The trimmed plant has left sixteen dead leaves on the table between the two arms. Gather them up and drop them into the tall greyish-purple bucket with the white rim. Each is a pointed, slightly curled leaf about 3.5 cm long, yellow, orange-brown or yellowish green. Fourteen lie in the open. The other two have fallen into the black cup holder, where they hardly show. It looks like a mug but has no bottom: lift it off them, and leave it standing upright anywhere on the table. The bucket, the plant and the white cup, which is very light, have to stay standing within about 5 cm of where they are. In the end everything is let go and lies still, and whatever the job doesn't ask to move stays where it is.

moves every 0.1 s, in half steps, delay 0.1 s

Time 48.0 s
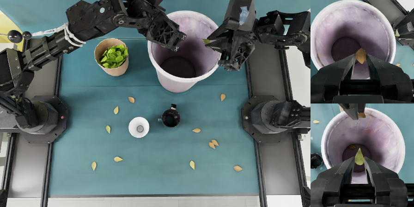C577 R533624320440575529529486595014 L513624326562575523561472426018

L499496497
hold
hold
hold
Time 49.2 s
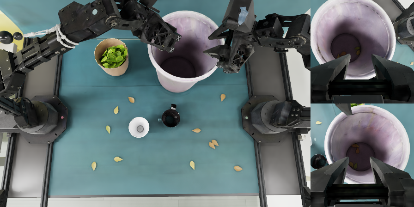C577 R533626315441577526534494594037 L508626322560577522565468431038

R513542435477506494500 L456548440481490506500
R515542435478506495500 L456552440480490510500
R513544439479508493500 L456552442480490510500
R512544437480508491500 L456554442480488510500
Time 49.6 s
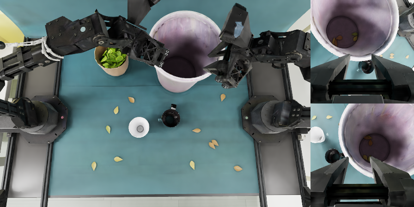C577 R534633305444581518539507592037 L500632312557581517571463440038

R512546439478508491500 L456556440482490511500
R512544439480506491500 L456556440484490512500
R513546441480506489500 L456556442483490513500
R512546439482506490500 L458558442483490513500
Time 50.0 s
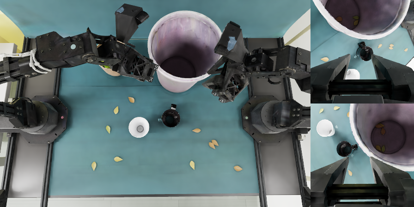C577 R535639296448585510545517588037 L492639302553584512576460449038

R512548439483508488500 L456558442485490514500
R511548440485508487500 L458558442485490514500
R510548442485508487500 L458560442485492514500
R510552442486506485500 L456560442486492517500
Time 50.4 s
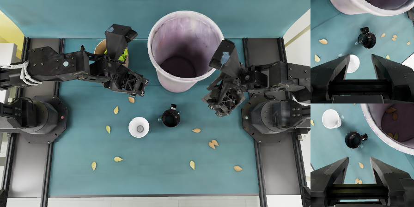C577 R536646286453588504551524583037 L484646292548588507581459458038

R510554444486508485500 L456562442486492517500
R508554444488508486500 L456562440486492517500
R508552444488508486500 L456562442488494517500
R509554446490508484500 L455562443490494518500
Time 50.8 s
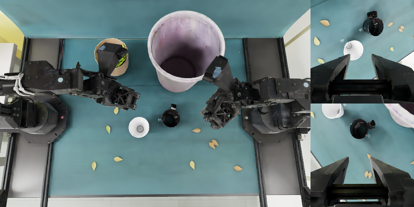C577 R536653276459591498558527577037 L477653282542591502586461466038

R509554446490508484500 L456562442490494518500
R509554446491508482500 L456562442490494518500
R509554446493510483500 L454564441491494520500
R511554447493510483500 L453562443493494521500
